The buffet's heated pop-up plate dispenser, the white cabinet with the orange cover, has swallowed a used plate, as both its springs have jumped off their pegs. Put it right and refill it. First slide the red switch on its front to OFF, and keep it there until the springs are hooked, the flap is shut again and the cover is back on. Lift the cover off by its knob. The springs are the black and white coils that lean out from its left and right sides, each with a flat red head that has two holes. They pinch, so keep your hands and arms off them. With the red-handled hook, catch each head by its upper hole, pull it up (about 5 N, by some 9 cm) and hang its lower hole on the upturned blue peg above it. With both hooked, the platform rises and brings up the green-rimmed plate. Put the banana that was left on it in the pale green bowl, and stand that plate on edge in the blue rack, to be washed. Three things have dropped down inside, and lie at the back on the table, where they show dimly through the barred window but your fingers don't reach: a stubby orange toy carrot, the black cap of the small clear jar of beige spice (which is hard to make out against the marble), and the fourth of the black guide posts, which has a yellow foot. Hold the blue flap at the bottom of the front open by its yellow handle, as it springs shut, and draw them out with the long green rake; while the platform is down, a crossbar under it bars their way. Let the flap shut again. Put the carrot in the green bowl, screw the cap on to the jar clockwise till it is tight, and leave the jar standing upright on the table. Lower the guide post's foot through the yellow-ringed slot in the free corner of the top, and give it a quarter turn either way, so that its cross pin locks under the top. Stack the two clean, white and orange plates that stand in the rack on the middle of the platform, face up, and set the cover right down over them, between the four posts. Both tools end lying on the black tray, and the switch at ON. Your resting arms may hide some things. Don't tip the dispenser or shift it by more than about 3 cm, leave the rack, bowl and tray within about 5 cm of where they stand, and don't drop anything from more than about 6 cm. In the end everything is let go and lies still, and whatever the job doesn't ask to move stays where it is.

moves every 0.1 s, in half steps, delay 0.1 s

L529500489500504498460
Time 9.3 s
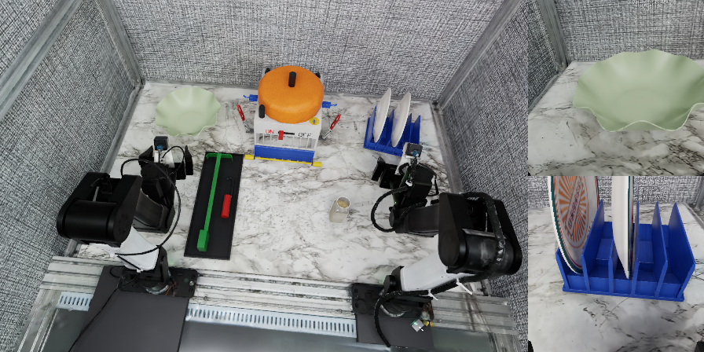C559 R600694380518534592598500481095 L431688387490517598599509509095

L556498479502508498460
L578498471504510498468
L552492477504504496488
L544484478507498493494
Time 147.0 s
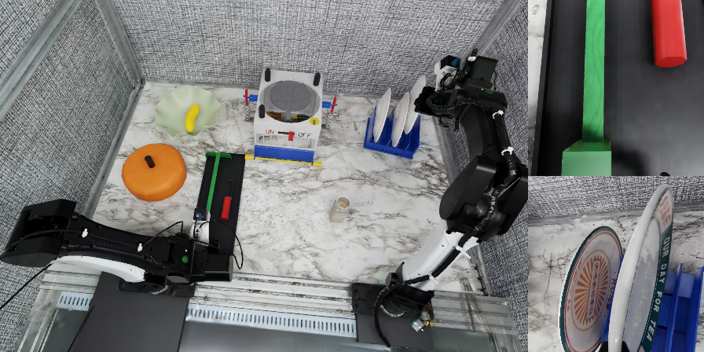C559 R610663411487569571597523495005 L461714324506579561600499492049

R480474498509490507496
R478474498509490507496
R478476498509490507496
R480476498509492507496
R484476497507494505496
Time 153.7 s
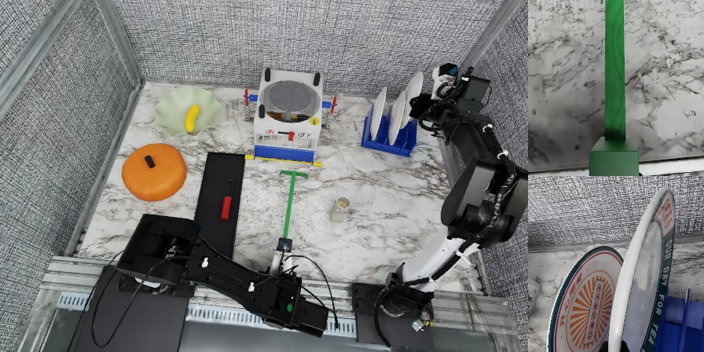C559 R609666414483553583596527502005 L512706301511580559599499483020

R492622475463502507496 L502506502
R492622475463504507496 L504502502
R492622475463504507496
R492622475463504507496
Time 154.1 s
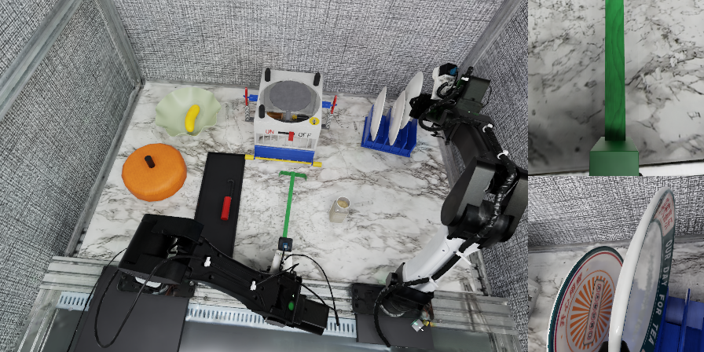C559 R609666414483553583596527502005 L512707302510580559599500484020

R494622474463502507496 L504498500
R492622475463502507496 L504498500
R492622475463504507496 L504498500
R492622475463504507496
R492622475463504507496
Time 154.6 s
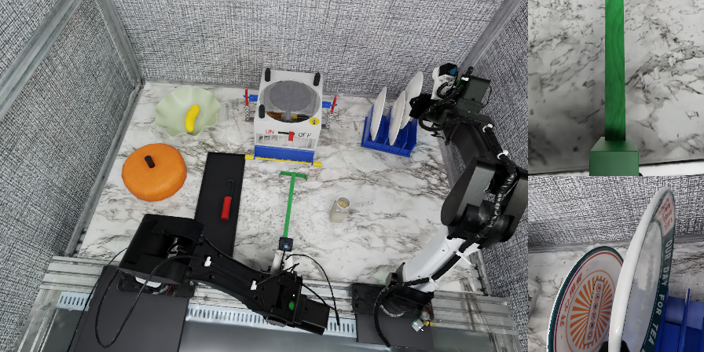C559 R609666414483553583596527502005 L513707302510581558599499484020

R500500500500500500496
hold
R500504500
R500506500
R504488496494500501496
R507470493490500499496
R513456489486500499496
R519446490488500497496
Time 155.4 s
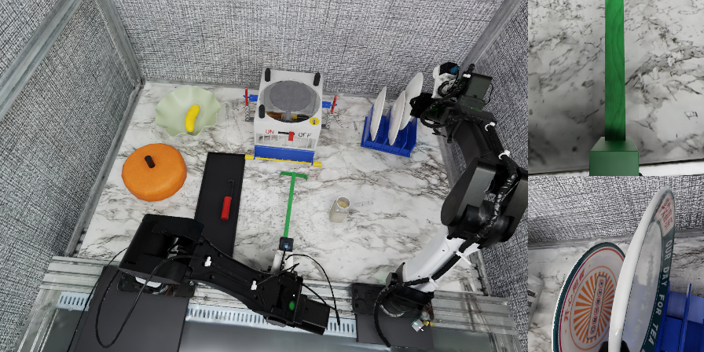C559 R608664413482557580596529501005 L513707302510581558599500484020

R539458486489500495496
R554474481491500495496
R566492478491502493496
R570504479493504491496
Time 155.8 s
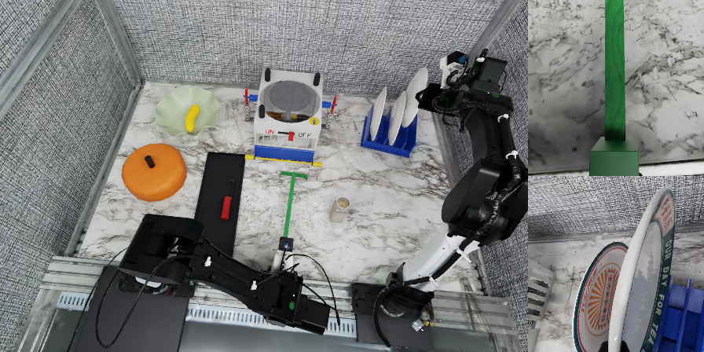C559 R609657410476561576595532504005 L513707302510581558599500484020

R575508483493508489496
R569508490495510486496
R576504493497512484496
R580502495498514482496
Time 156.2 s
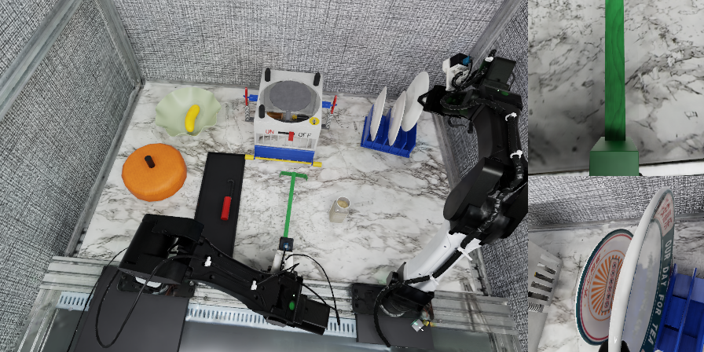C559 R610658408472563572594534507005 L513707302510581558599500484020

R584502494498516482496
R586502492498516482496
R586504492498516482496
R584506492498516482496
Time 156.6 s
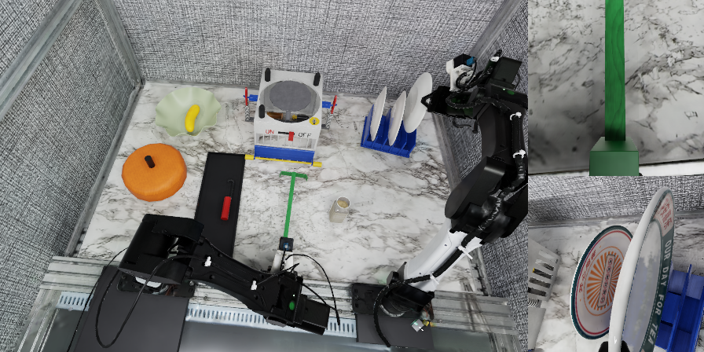C559 R613658407471564572594534507005 L513707302510581558599500484020

R578506495498516482496
R572504497498516482496
R568502500499516484496
R566502500501516484496
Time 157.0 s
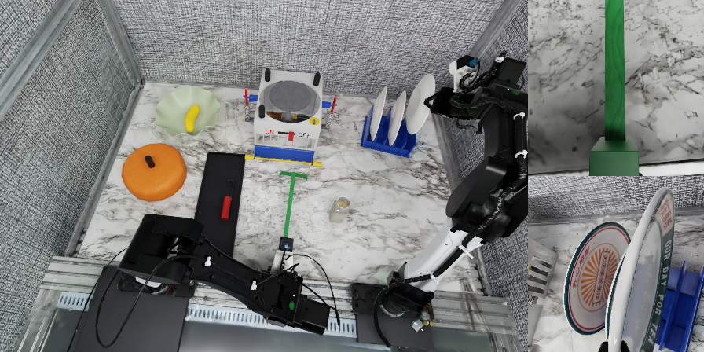C559 R614659407471564571594534507005 L513707302510581558599500484020

R566502500501516484496
R568504500500518482496
R562504500501516484496
R548504502499514484496
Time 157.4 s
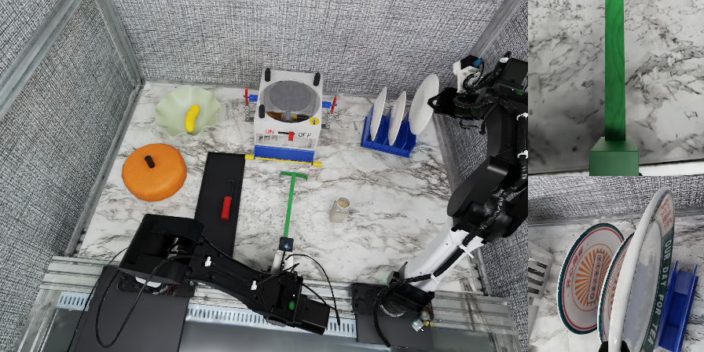C559 R618659406475565572595532504005 L513707302510581558599500484020

R531500505501510488496
R517498507501506490496
R508498503501504494496
hold
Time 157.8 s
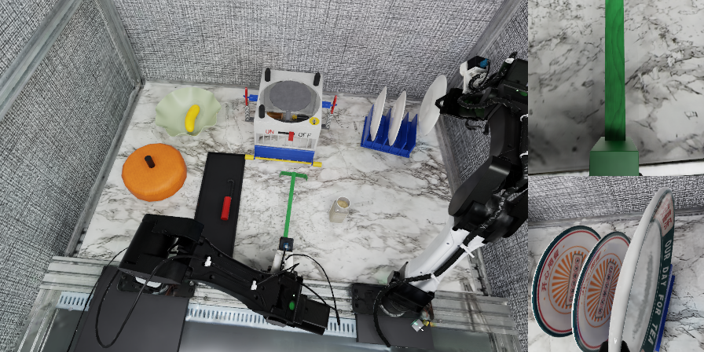C559 R622659406481566573596527500005 L513707302510581558599500484020

hold
hold
R496500498
R496500498
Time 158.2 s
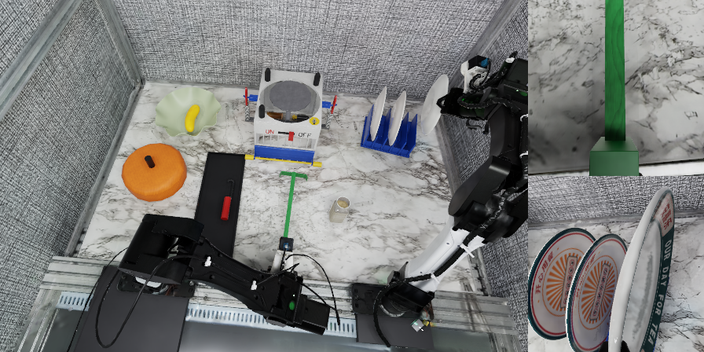C559 R623659407482566573596526500005 L513707302510581558599500484020

R496500498
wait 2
R488504505501502506496
R479508510501504510496
R475516512501504510496
R471520515501504512496
R479524510503502508496
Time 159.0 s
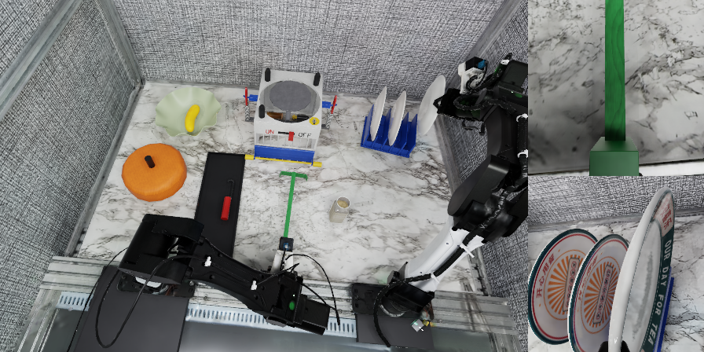C559 R620662408481565573595530499005 L513707302510581558599499484020

R489524507505502506496
R496530504
R498530502
R500534504
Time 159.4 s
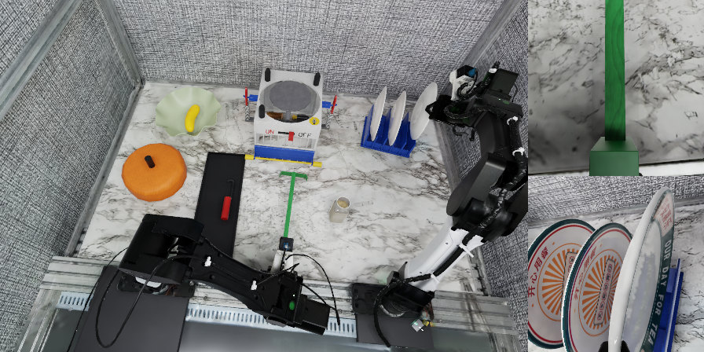C559 R620669408480566573595532497005 L513707302510581558599499484020

R500534504
R500520504
R500516504
R498518504
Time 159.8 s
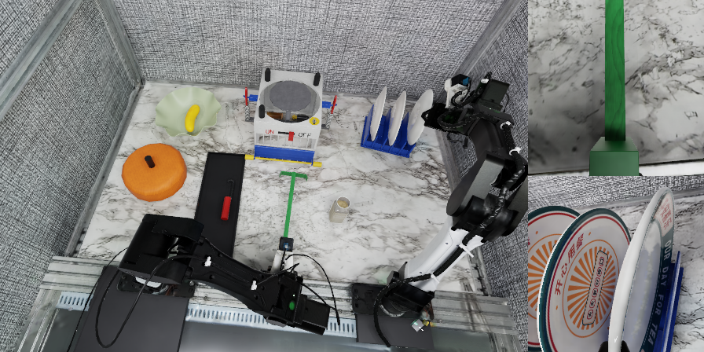C559 R620675409481565574595531498005 L513707302510581558599499484020

R496522502
R494522499
R494528497
R493534495494500505496
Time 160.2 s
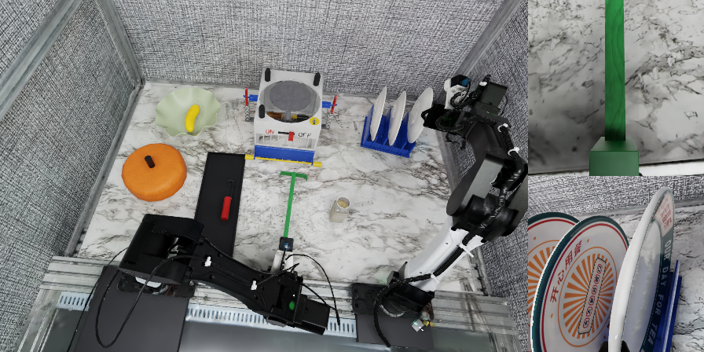C559 R620675410481562576596530499005 L513707302510581558599499484020

R493538493492500505496
R493544491493500507496
R493546489491502507496
R493546487489502507496
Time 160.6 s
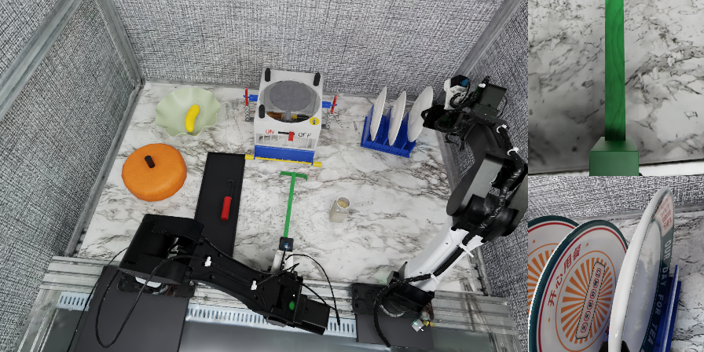C559 R620675411482560578596529500005 L513707302510581558599499484020

R493544485487502507496
R492544483485502507496
R492544483485502507496
R492544483485502507496
R494544482485502507496
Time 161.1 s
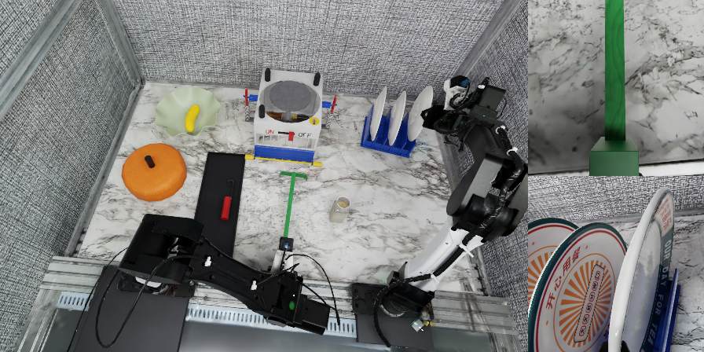C559 R621675411482559579596528501005 L513707302510581558599499484020

R494542482485502507496
R494542482485502507496
R494540482485502507496
R495540484485502507496
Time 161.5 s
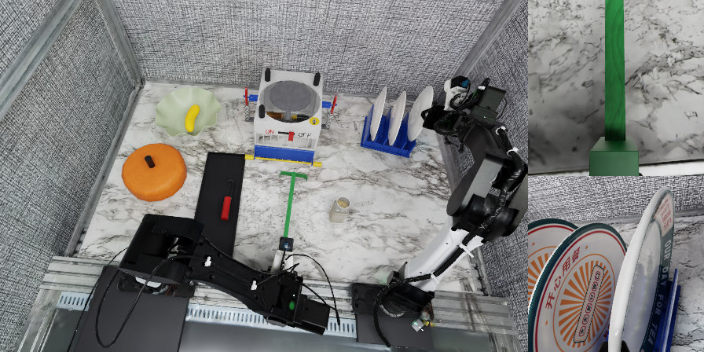C559 R621675411482558579596529501005 L513707302510581558599499484020

R495540484484502505496
R495538484484502505496
R495536486484502505496
R493536487486500505496
R493536487486500505496
R493536487486500505496
R493536487486500505496
R493536487486500505496
R495536486486500505496
R495536486486502505496
R495536486486502505496
R493536487486500505496
R496532482486500505496
R502530480486500505496
R502530480484500505496
R498536480484500505496
R496542480484500505496
R496542480484500505496
R496542480484500505496
R496542480484500505496
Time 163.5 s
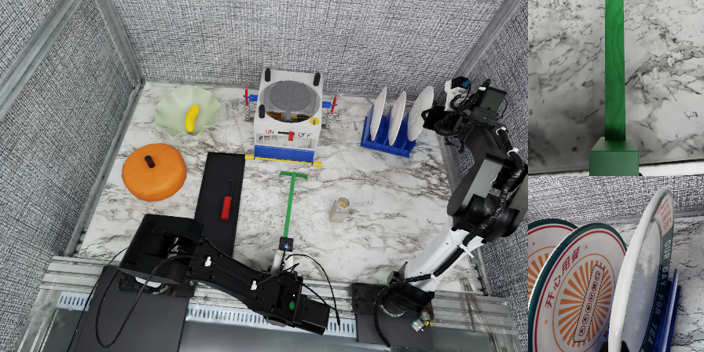C559 R621676411481558579596529501005 L513707302510581558599499484020

R496540480484500505496
R494540480484500505496
R494540480484500505496
R494540480484500505496
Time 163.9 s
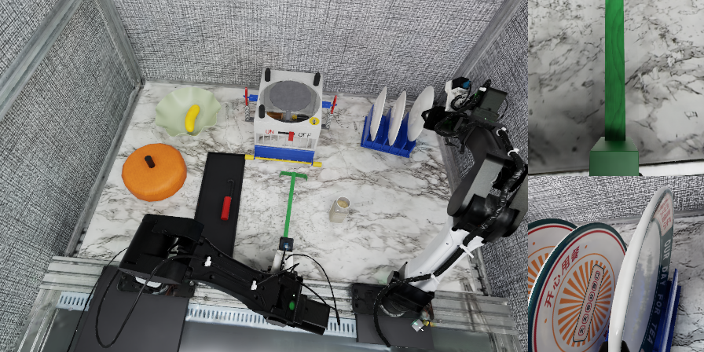C559 R621676411481557580595530502005 L513707302510581558599499484020

R494540482484502503496
R494538482484502503496
R496538482484502503496
R496538482484502503496
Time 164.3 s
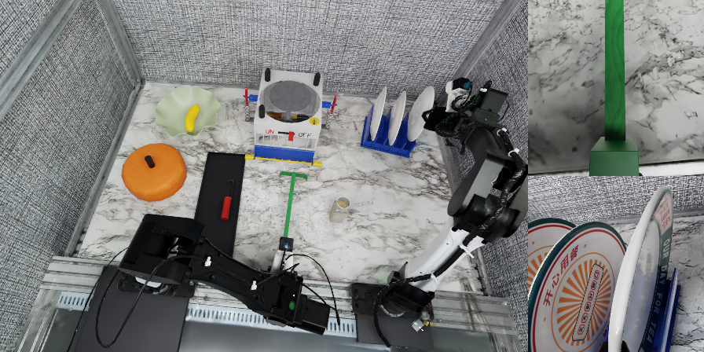C559 R621676410481557580595530502005 L513707302510581558599499484020

R496538482484502503496
R496538482484502503496
R496538482484502503496
R500500500500500500496
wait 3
R500498496496500500496
R499490492492502501496
R499482492490502501496
R497476490488502501496
R497470488488502501496
R497466490490502499496
